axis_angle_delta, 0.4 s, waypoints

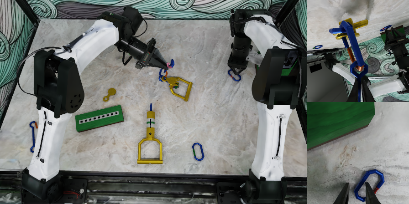R 464 -340 21, -9 -24 -97, -91 42 -2, 24. L 395 -39 135, -31 -85 -43, 85 -45 27, 6. Camera -2 -18 698, 42 3 -91, 2 -100 -2

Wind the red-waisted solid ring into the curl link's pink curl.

right position: -0.7 -0.1 -0.6; rotation: -0.33 0.91 0.24 2.2; gripper: 2.4
left position: 0.0 0.0 0.0; gripper: 0.0
